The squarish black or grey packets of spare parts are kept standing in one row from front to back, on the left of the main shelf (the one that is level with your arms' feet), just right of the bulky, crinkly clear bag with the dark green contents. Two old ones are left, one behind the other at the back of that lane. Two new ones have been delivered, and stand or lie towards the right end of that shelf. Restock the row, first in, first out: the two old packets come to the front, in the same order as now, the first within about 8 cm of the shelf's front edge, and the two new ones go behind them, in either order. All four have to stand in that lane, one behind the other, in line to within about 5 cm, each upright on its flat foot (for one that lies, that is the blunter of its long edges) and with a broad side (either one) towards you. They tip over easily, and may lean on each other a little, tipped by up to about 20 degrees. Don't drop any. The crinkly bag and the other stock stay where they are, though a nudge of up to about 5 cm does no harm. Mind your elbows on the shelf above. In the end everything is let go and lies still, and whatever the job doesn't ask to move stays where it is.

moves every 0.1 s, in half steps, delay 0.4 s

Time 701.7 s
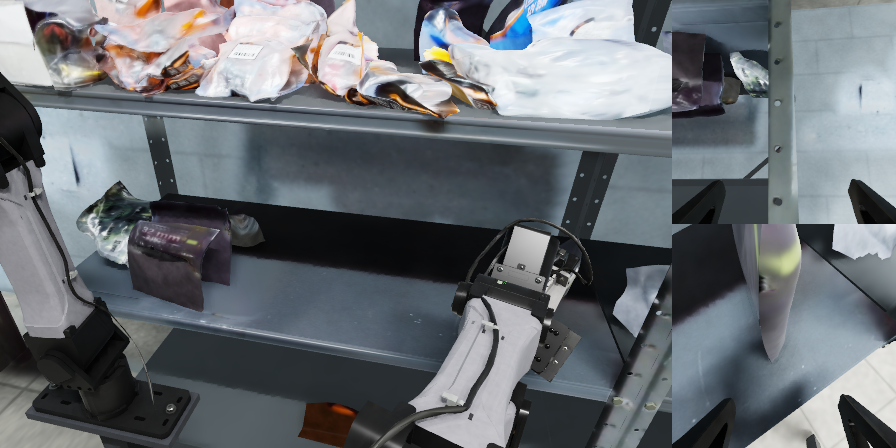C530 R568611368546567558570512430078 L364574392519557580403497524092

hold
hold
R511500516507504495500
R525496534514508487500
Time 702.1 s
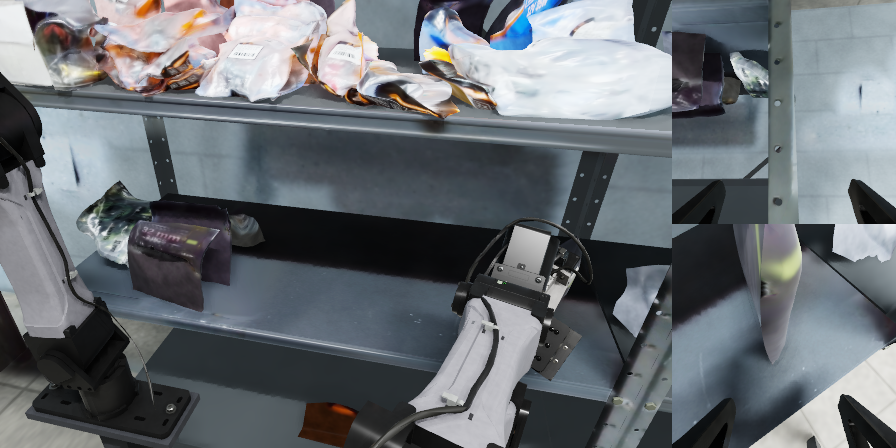C530 R568610368547567558570512429078 L364574392519557580403497524092

R543498553519512482500
R549508564522514479500
R538510547521514484500
R536496550525510483500
R536482550529508482500
R533484544525506485500
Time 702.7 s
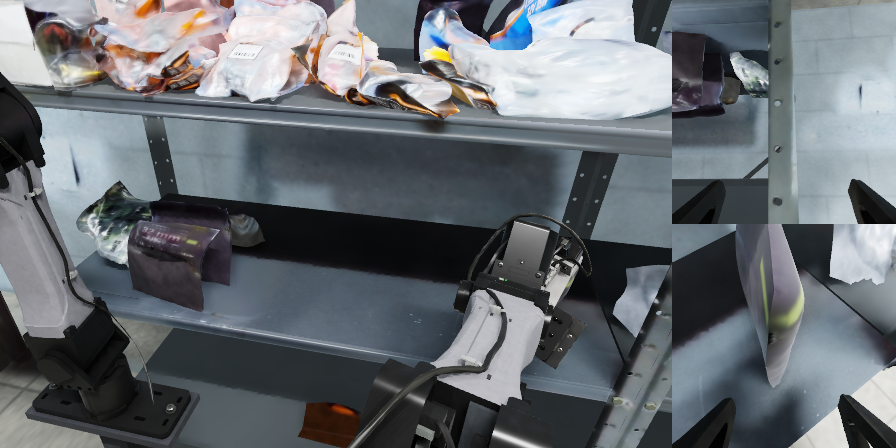C530 R572608372552562560569511428078 L364574392519557580403497524092

R526498536520504488500
R520498527518504488500
R514494520516502491500
R505496507511502494500
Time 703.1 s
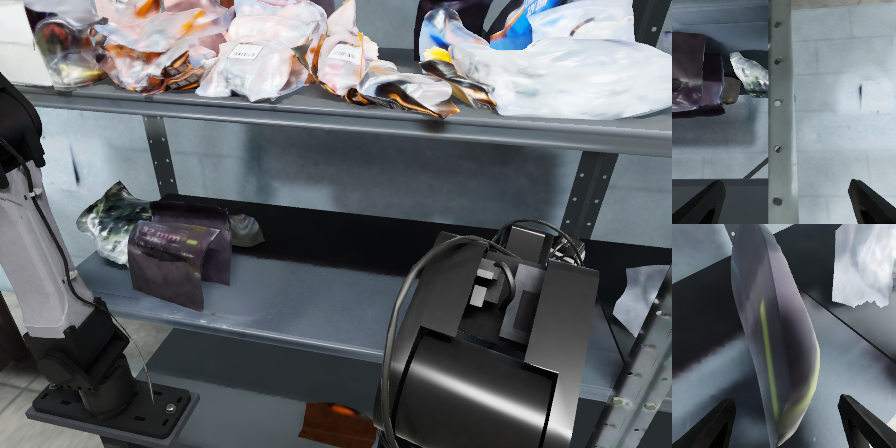C530 R578611380559553560566511426078 L364574392519557580403497524092

R498500498507500496500
R494510491502500498460
R493520487498500500460
R491526485495500503460
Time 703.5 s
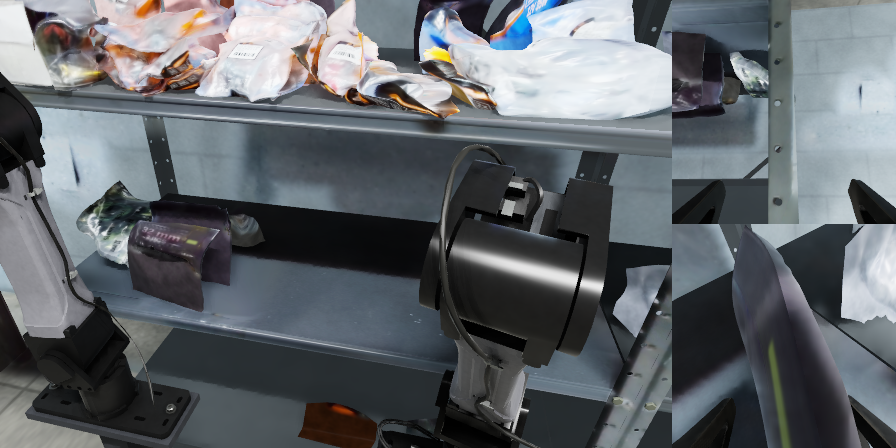C530 R582610386562547563565513426078 L364574392519557580403497524092

R489526488495500503460
R489526488493500504462
R491524487493500504463
R493524487491500504463
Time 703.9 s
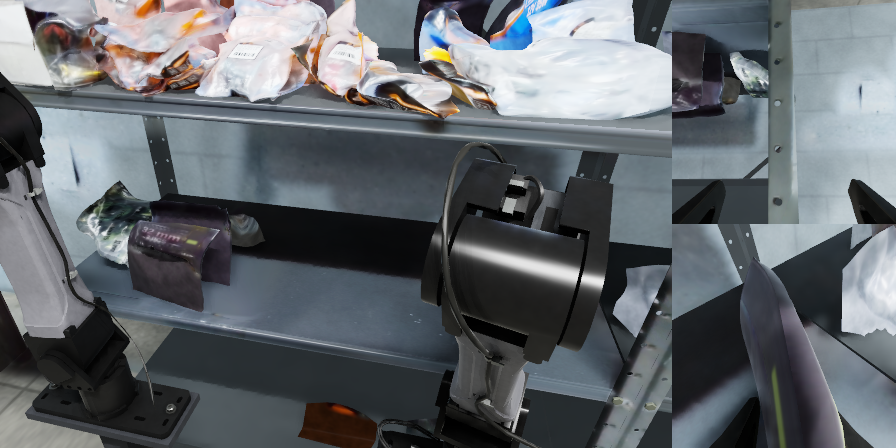C530 R583608387564542565565515426041 L364574392519557580403497524092

R494524489491500506490
R494524489491500506490
R494514489491500506490
R494506491491500506490
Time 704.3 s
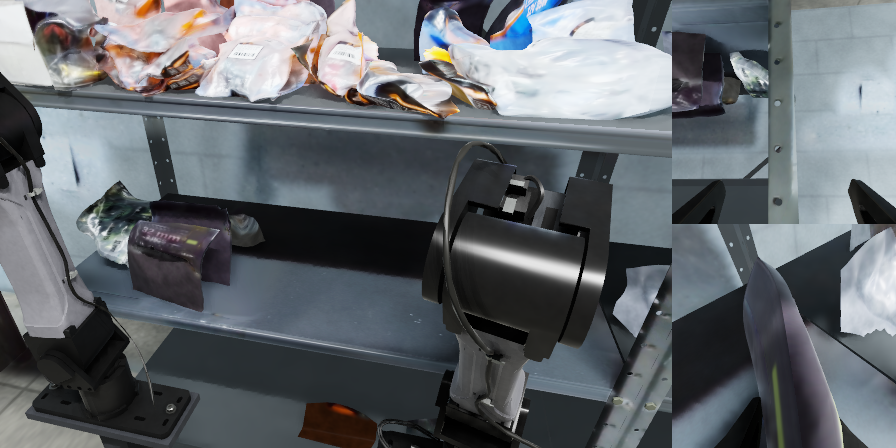C530 R583608386564541565565515426038 L364574392519557580403497524092

R494496491491500506490
R495486493493500504490
R498486498495500503490
R501486504
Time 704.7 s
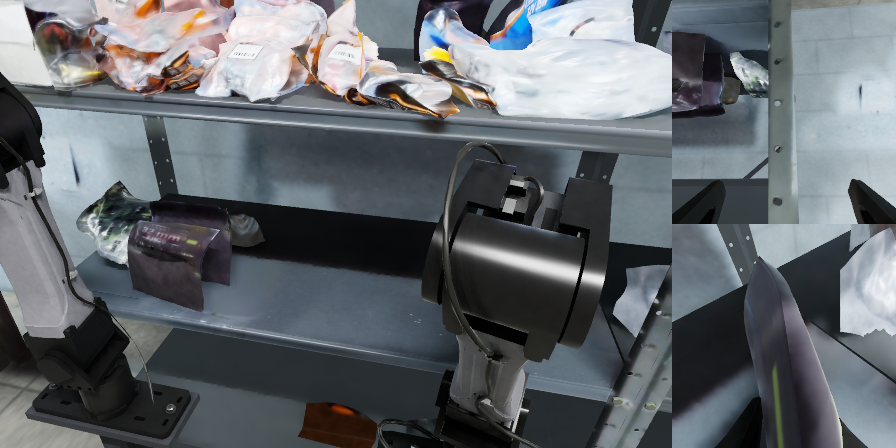C530 R583608386564541565565515426037 L364574392519557580403497524092

R504486507
R504484507
R504486507
R503486505
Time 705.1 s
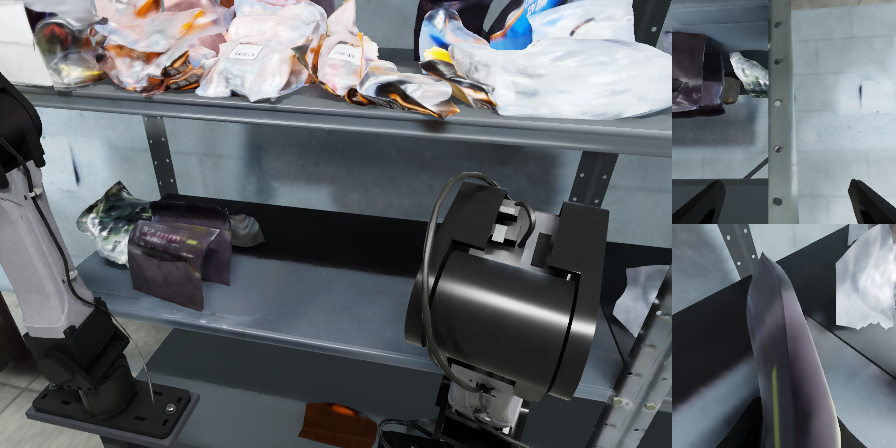C530 R581608384563544564565514426037 L364574392519557580403497524092

R503488505
R503488504
R503490504
R503490504
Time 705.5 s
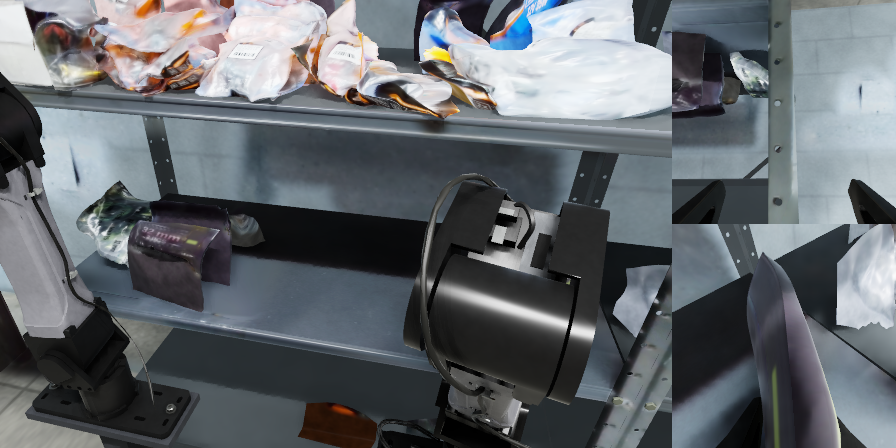C530 R582608384563545563565514425037 L364574392519557580403497524092

R503490504
R503490504
R505490503
R505490503
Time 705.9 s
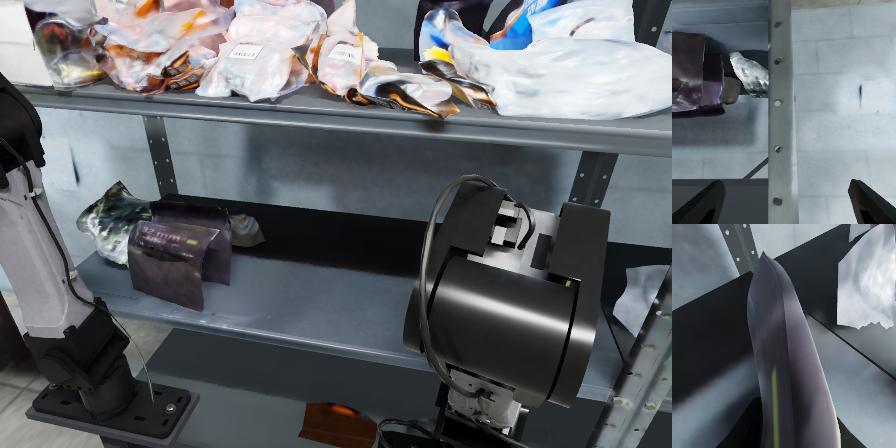C530 R581608385563546563565513425037 L364574392519557580403497524092

R505490503
R503490504
R503490504
R505490503
R477486517507498495490
R451482532511494492490
R453482532513494491490
R449480533517494493490
R449478533521498492490
R435472542527496491490
R455472531527500493490
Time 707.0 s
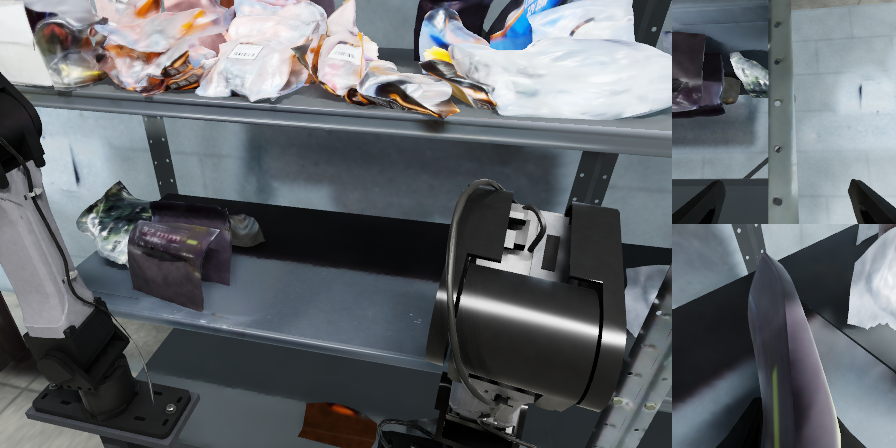C530 R578607386562545564567511427037 L364574392519557580403497524092

R458468527529502494490
R449466529531502494490
R432468536533498493490
R449468529532500498490
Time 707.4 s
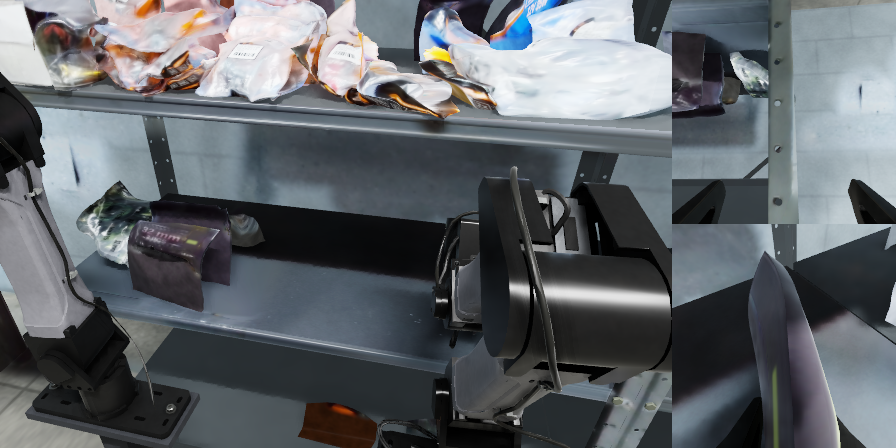C530 R565607393558542570575507434036 L364574392519557580403497524092

R449466529533500502490
R433470534531496504490
R418468539533494502490
R436470535529494504490
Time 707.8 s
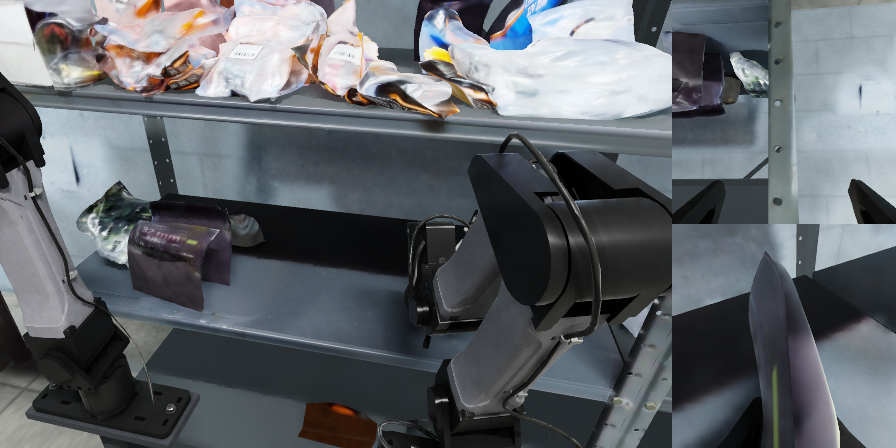C530 R557607396558536573577505436036 L364574392519557580403497524092

R435470533530494506490
R431472532530496506490
R417472535529496504490
R436472529528498507490
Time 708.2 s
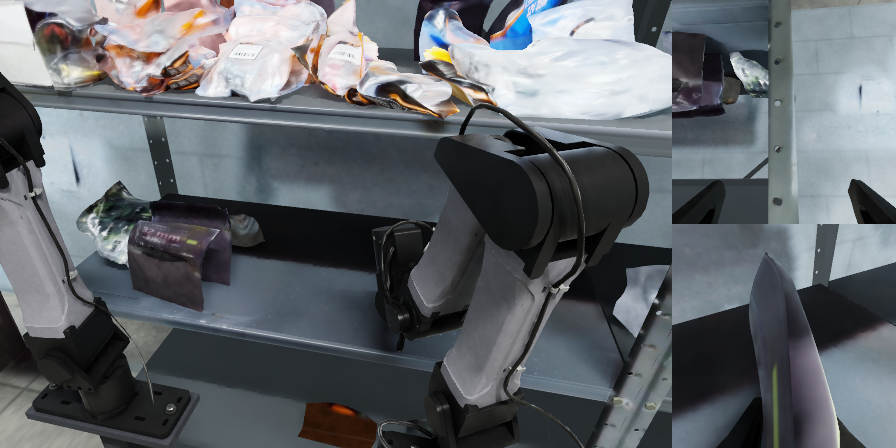C530 R547606399557529577579505439036 L364574392519557580403497524092

R440474524528498507490
R440476524525502505490
R422480528523498504490
R437478523519498504490
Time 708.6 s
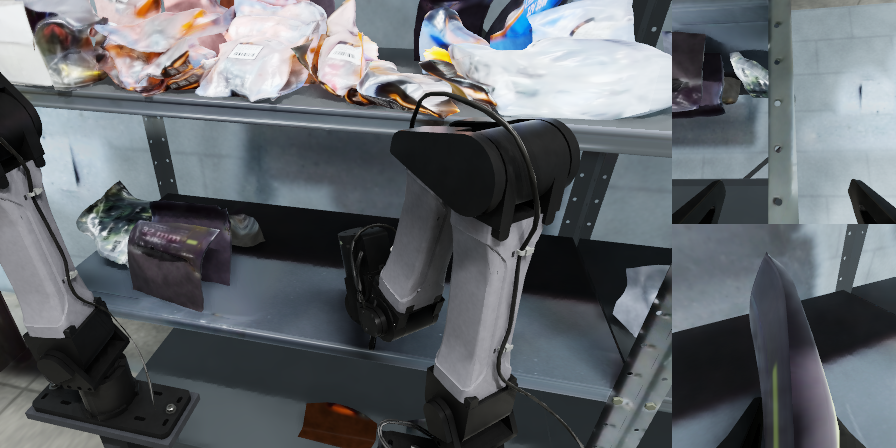C530 R534606405552522583584506446036 L364574392519557580403497524092

R441480520519500504490
R441486520516502501490
R424492526516498499490
R438492518512496500490
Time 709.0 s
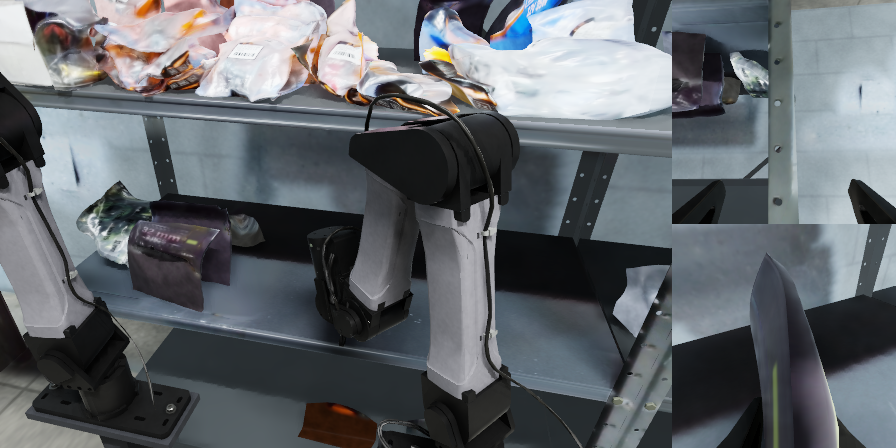C530 R522605409549516586585510449036 L364574392519557580403497524092

R443490520512498500490
R439490522512500500490
R422496528512498500490
R436498519508494498490
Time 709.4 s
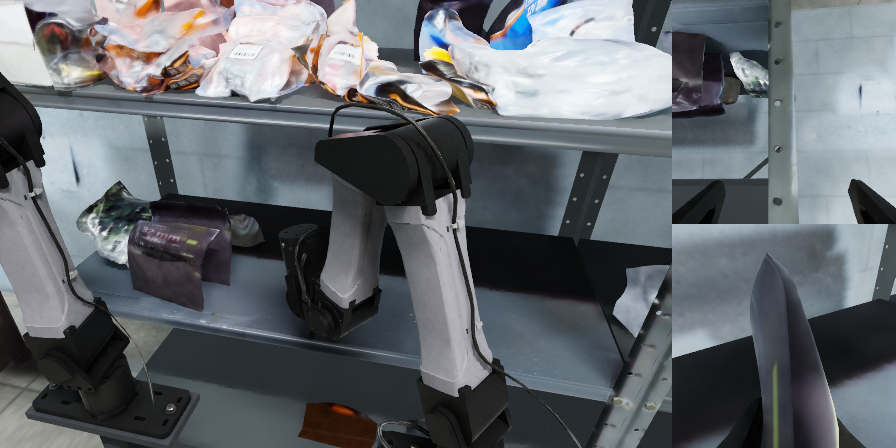C530 R511604413548510587586513451036 L364574392519557580403497524092

R442498524508492498490
R443498532510490498490
R427502545510488498490
R439502533507486496490
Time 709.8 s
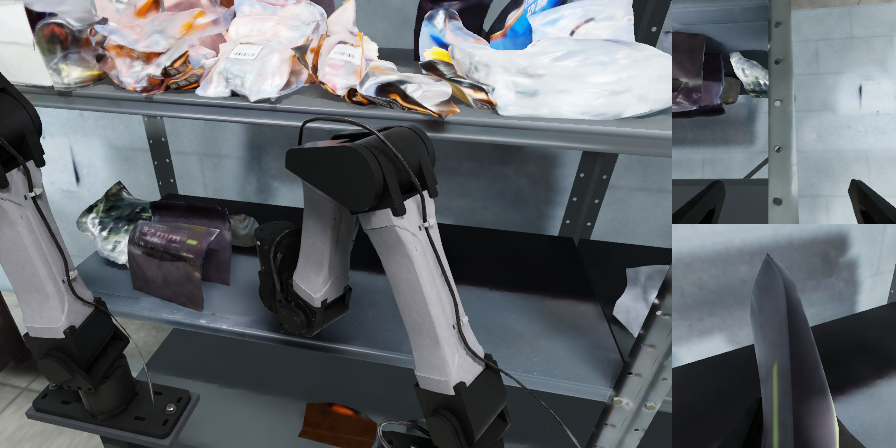C530 R500602418548505588587515452036 L364574392519557580403497524092

R443500542509480496490
R446500556511472496490
R437500574513466495490
R449500561511468496490
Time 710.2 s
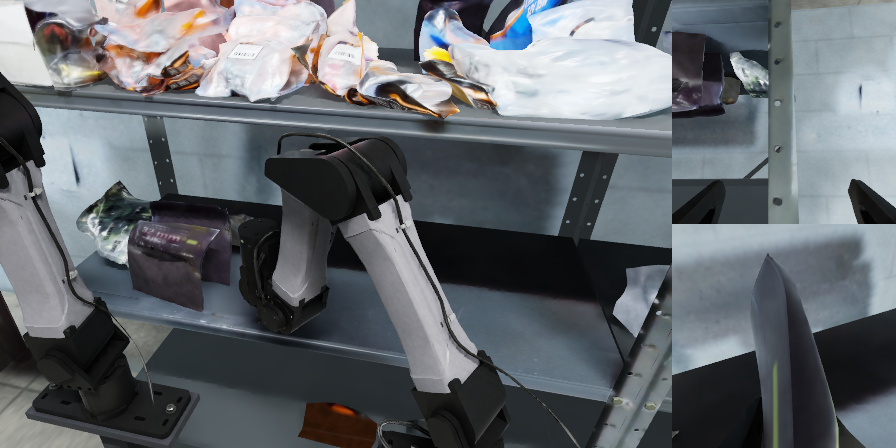C530 R493602423547502588587515453036 L364574392519557580403497524092

R463498571512464498490
R471496579514458497490
R471498587514454497490
R467500592512446498490
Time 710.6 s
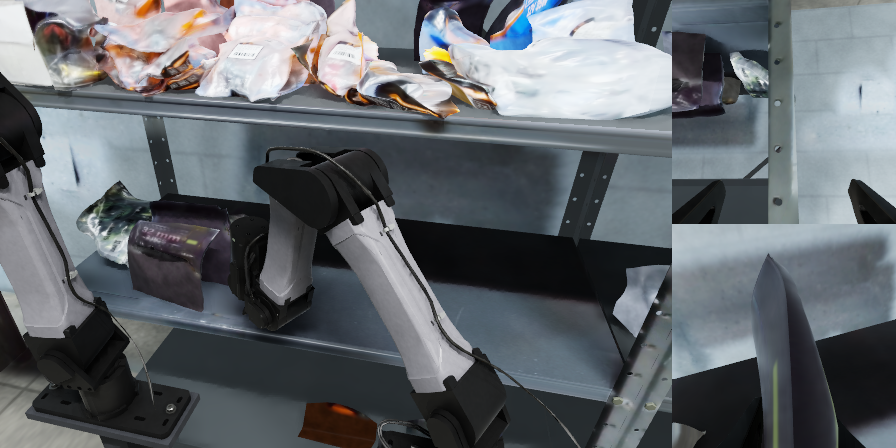C530 R485602431541498591590516460036 L364574392519557580403497524092

R460500594512440498490
R455502570508444498490
R448506566506440501490
R441510563502434502490
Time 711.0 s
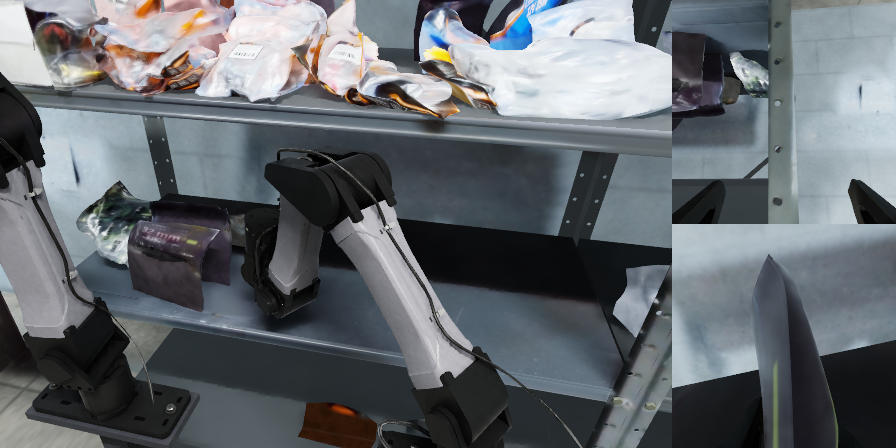C530 R484602443530494595594516471036 L364574392519557580403497524092

R436508568501428504490
R438508566499426504490
R436506556497426505490
R430508547495426503490
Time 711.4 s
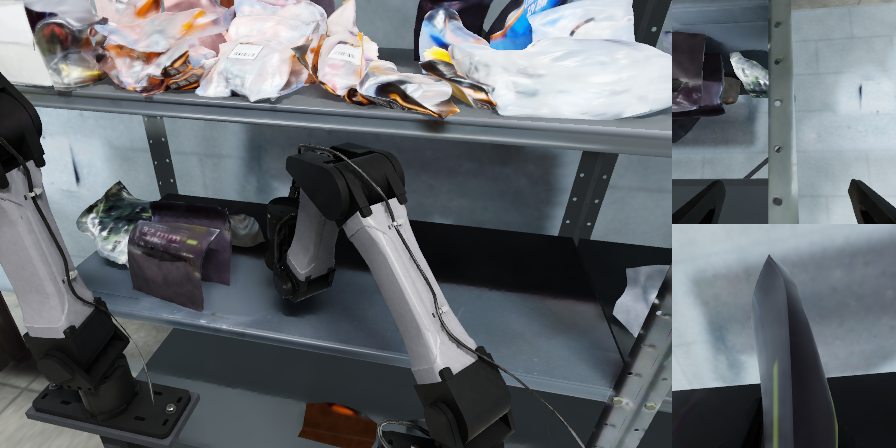C530 R483601455511492599598515490036 L364574392519557580403497524092

R425510535492424502490
R424508529490424502490
R427508521488426500490
R430508516487428498490
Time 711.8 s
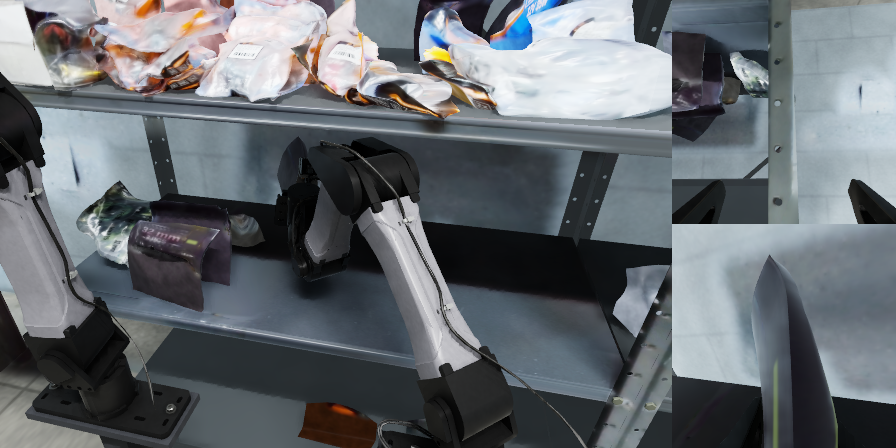C530 R480601466485495599597516516036 L364574392519557580403497524092

R430510508485430497490
R431512502484430493490
R434516495484432489490
R434518489483434485490
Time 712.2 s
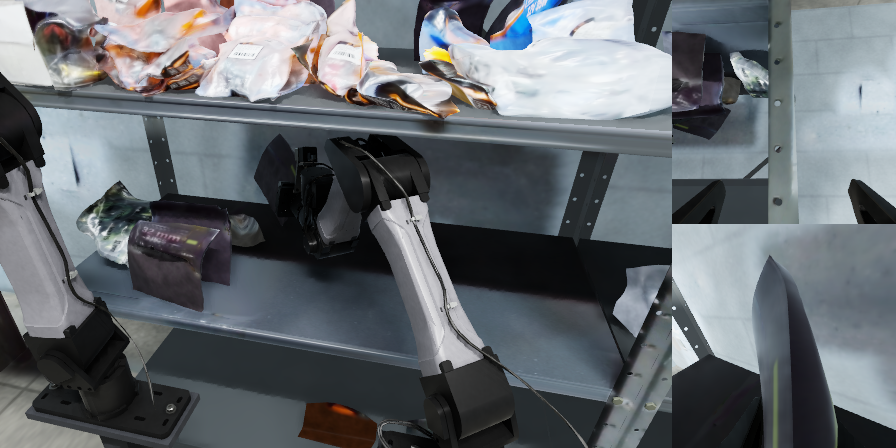C530 R473602473461501592590518539036 L364574392519557580403497524092

R437522482482436481490
R438524476482436479490
R442532473481438477490
R447542470481440477490
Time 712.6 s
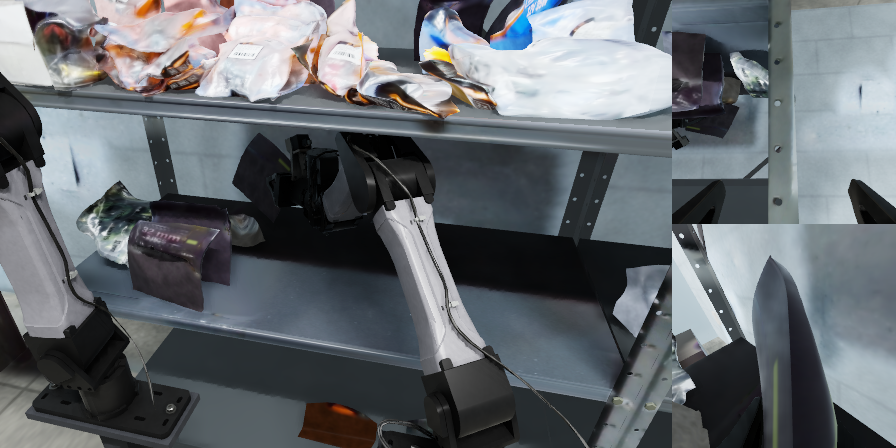C530 R465601478435512575576520562036 L364574392519557580403497524092

R457554470484446479490
R465562466484452483490
R473562465485458487490
R479556465488466492490
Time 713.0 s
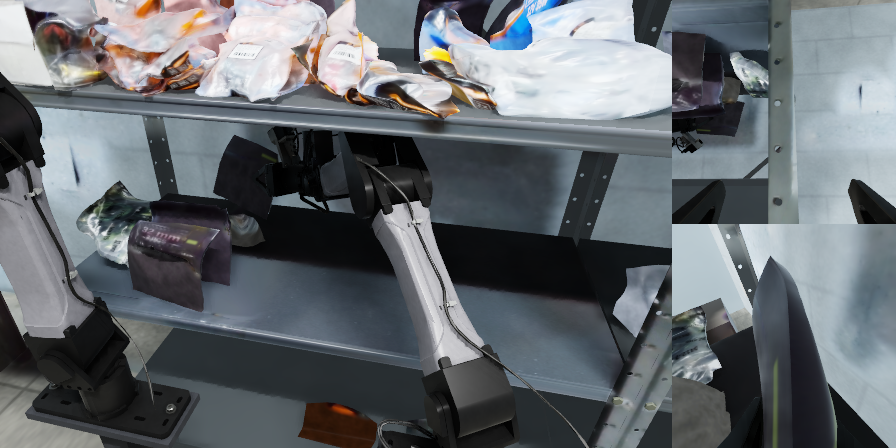C530 R457600479421525557561519577036 L364574392519557580403497524092

R484546469491472498490
R484534473496476503490
R483528477497478505490
R481534477497478507490
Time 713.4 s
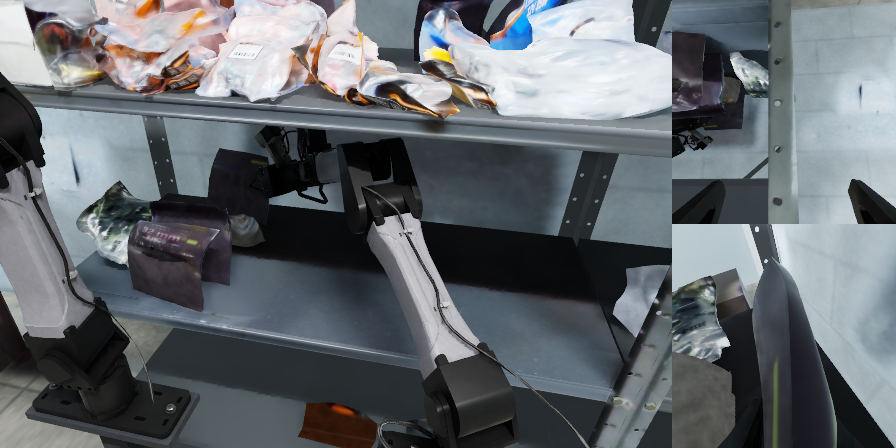C530 R453605479417537542551518584035 L364574392519557580403497524092

R481536477497478507490
R483536477495480507490
R485536476495482505490
R487534476493482505490
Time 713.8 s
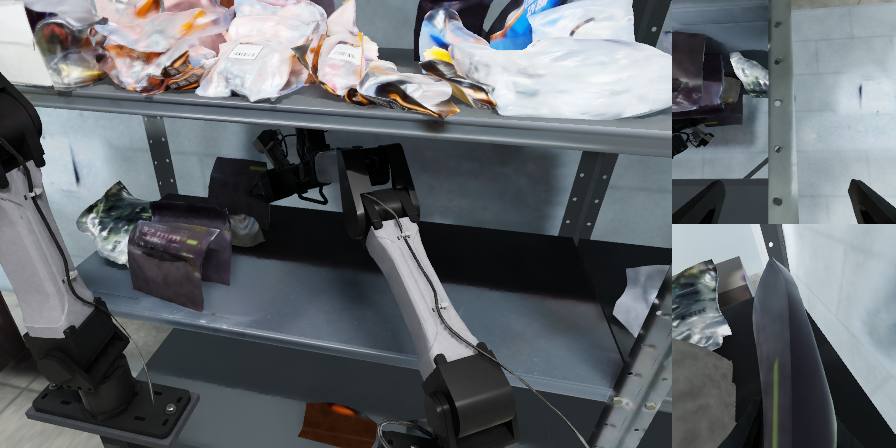C530 R452608478417540539549518586035 L364574392519557580403497524092

R487536476493484505490
R487536476493484505490
R487536476493484505490
R487534476493484505490
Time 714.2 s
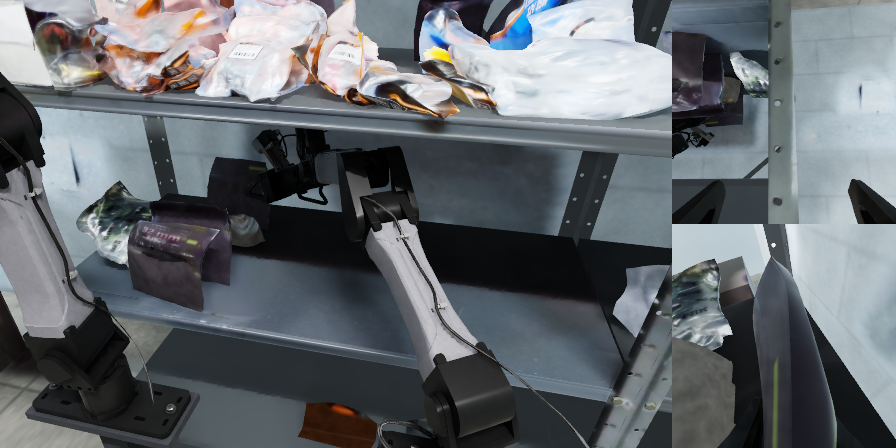C530 R452608478416539538547517587035 L364574392519557580403497524092

R489534478491486506490
R490532482491490504490
R488532482490494502490
R489530484490496500490
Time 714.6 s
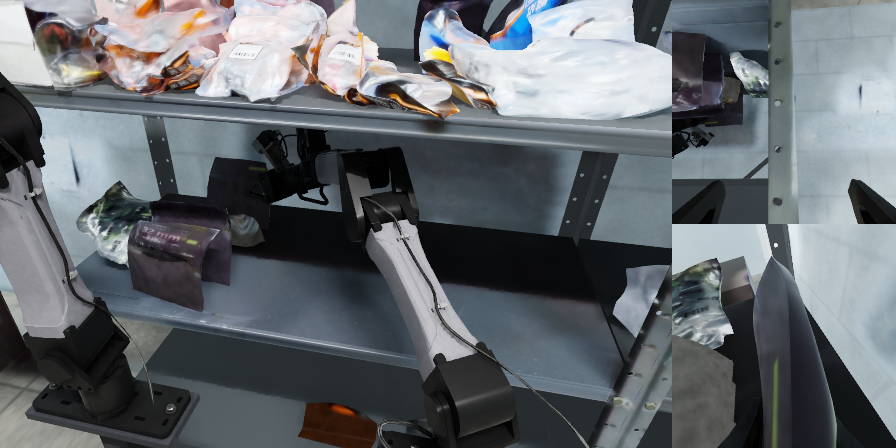C530 R452608478415539537545516588035 L364574392519557580403497524092

R489530484489496498490
R491530484489498498490
R491530484489498498490
R493530485489498498490
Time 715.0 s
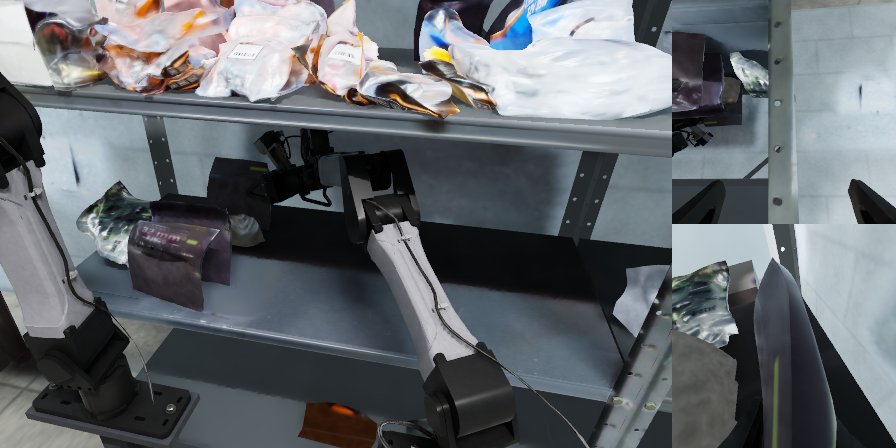C530 R452608478413536534542516589035 L364574392519557580403497524092

R493528485489498498490
R493528485489498496490
R493528485489498496490
R493526487489500498490
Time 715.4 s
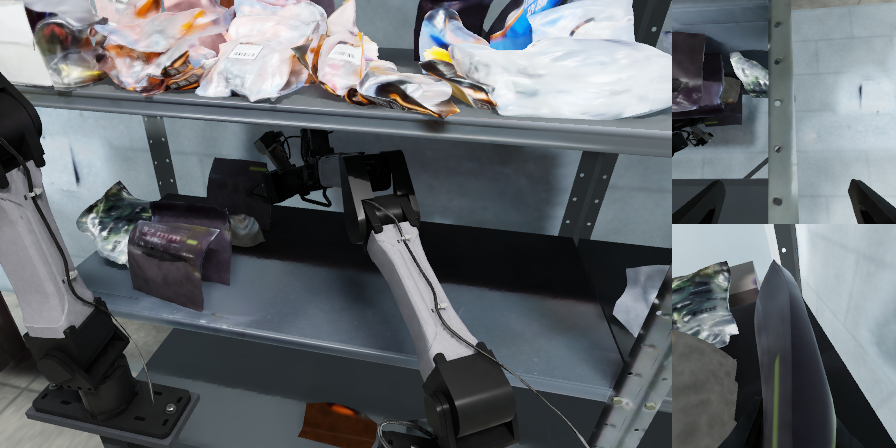C530 R452608478413535534541516590035 L364574392519557580403497524092

R493526487489500498490
R495526487489500498490
R495526487489500496490
R495526487489500496490
R495526487487500496490
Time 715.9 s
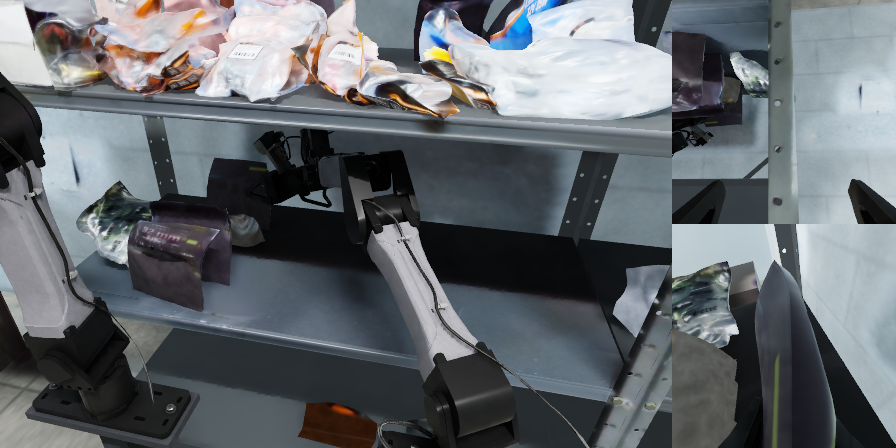C530 R452608478413535534541516590035 L364574392519557580403497524092

R495526487487500496490
R495526487487500496490
R495526487487500496490
R495526487487500495490
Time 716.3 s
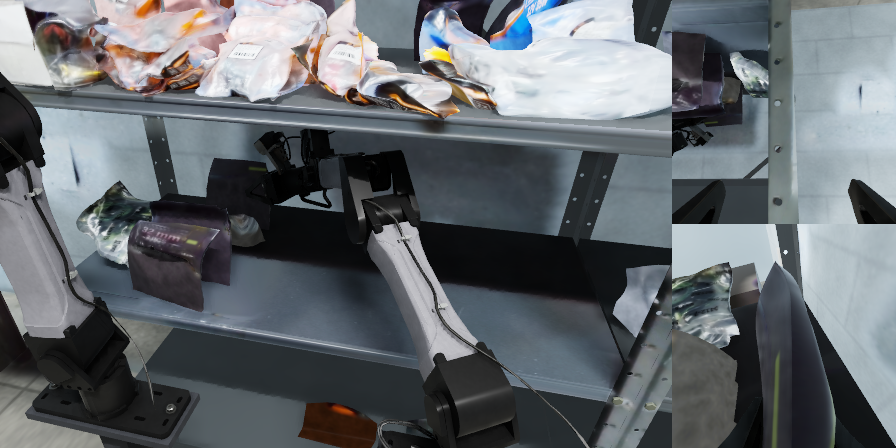C530 R452608478412534534540515590035 L364574392519557580403497524092

R496516493493500497490
R500504498498500500490
R500504498498500498528
R499506496498500498528
R499506496498500498524
R511472514508506500500
R516462521508508500500
R516462521508508500500
R516462521508508500500
R541462510508508500500
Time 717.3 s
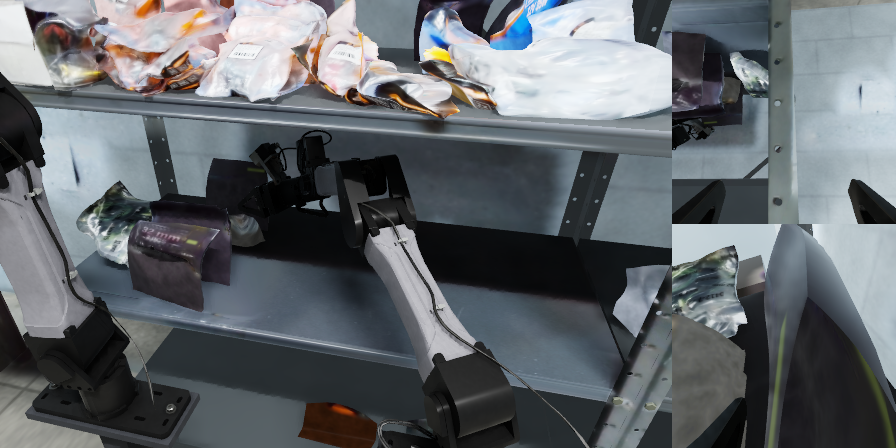C530 R449614475411536528537520591062 L364574392519557580403498524092

R565462499508506500500
R587462489511506502506
R598452491515504505506
R579430507528504509500
R571398529547506519511
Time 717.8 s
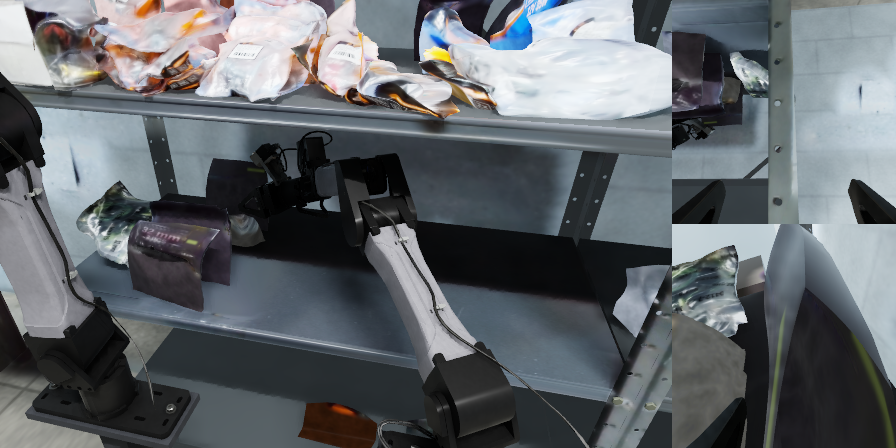C530 R451615474412537529538521590062 L364574392519557580403498524092

R568394535554510524511
R560396537554512524506
R558396537549514521500
R554396534544514518500
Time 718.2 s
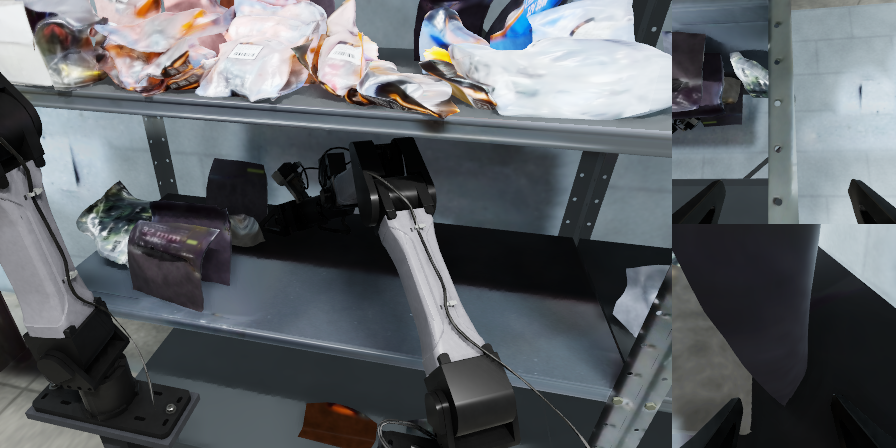C530 R463622466413541527541530586070 L364574392519557580403498524092

R551396529540514516500
R547396529538514515500
R542396528535512513500
R540396529535512511500
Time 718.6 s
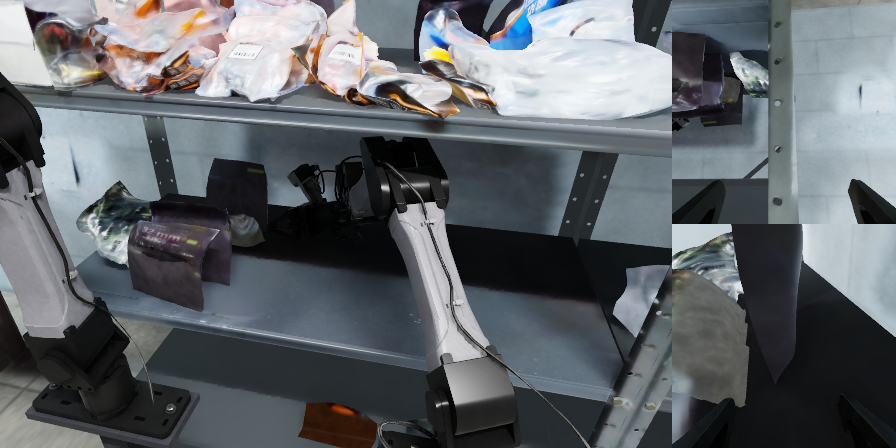C530 R469621466411531534541523588078 L364574392519557580403498524092

R540396529535512511500
R540396529537512511500
R538394529536510509500
R535396530534510507500
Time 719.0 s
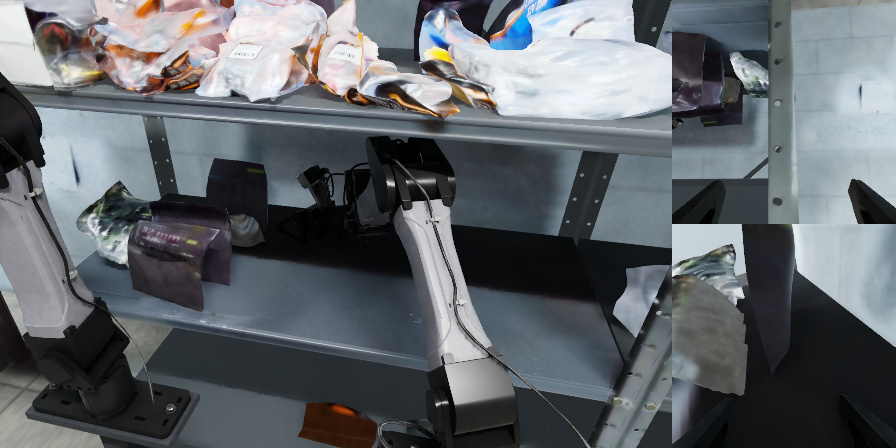C530 R473620465411526538544522587078 L364574392519557580403498524092

R531396533532508508500
R527398531532508506500
R525398532534506505500
R523398532534506505500
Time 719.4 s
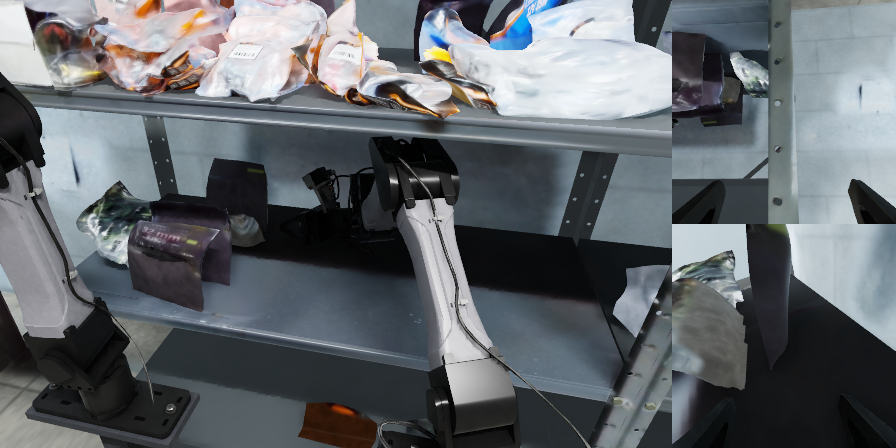C530 R475620464412523541545521587078 L364574392519557580403498524092

R523398532534506505500
R520404529531506504500
R513420522527504503500
R503450514519502502500
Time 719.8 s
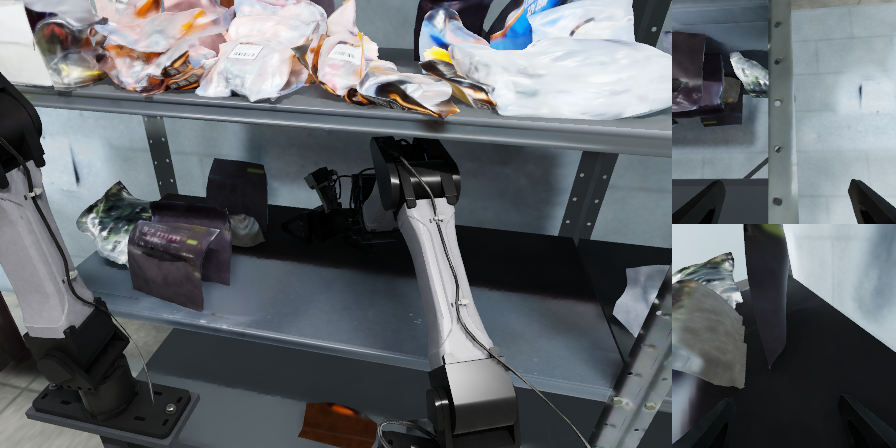C530 R476619464412522542546521586078 L364574392519557580403498524092

R498482509510500500500
R497504505
R497508505
R497508505
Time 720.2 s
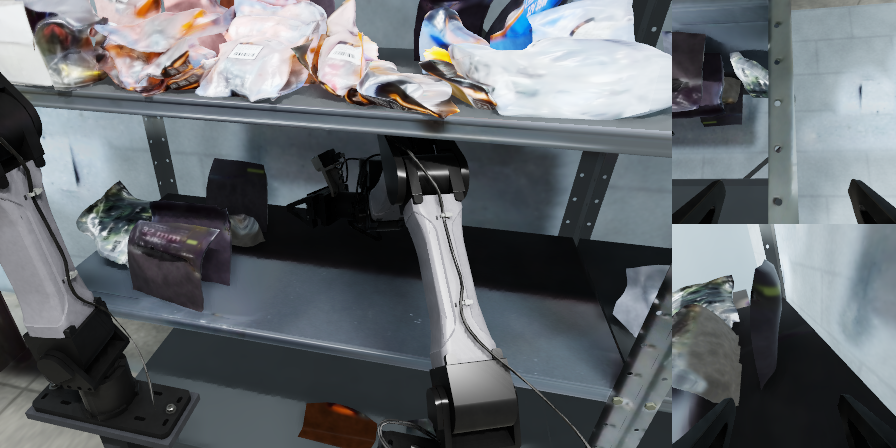C530 R479608467413516546548512587078 L364574392519557580403498524092

R496508503
R498512500
R498516498
R498516498
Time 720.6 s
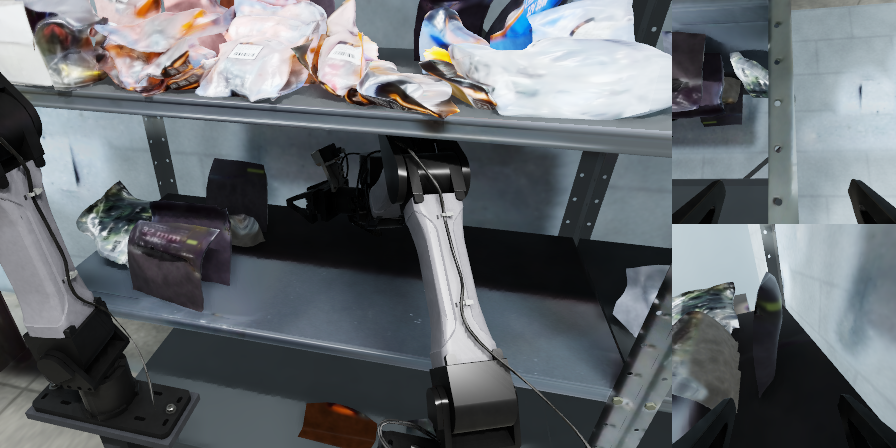C530 R479606468413514546548510587078 L364574392519557580403498524092

R500516498
R500516500
R500514500
R500514500
R500514500
R500514500
R500514500
R500510500
R502506500
hold
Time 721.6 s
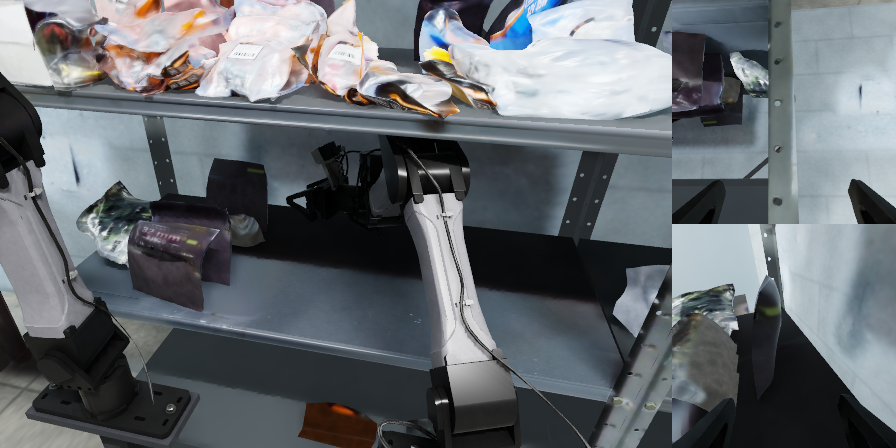C530 R479605468412513547548509587078 L364574392519557580403498524092

hold
hold
hold
hold
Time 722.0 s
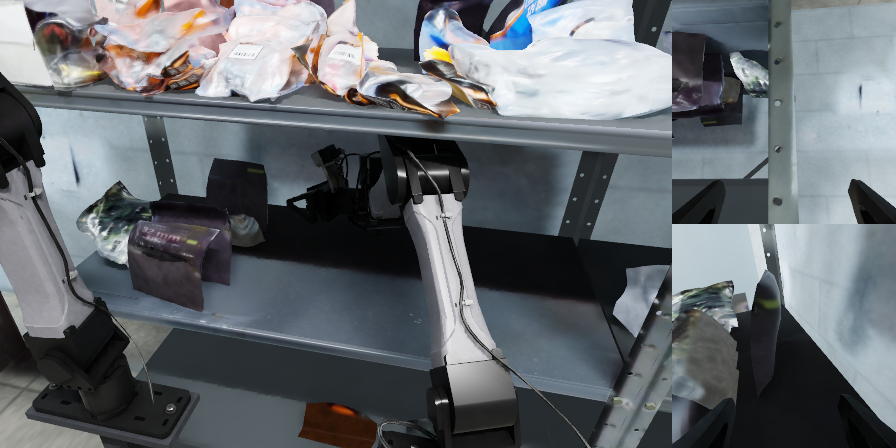C530 R479607468413514546548510587078 L364574392519557580403498524092

done
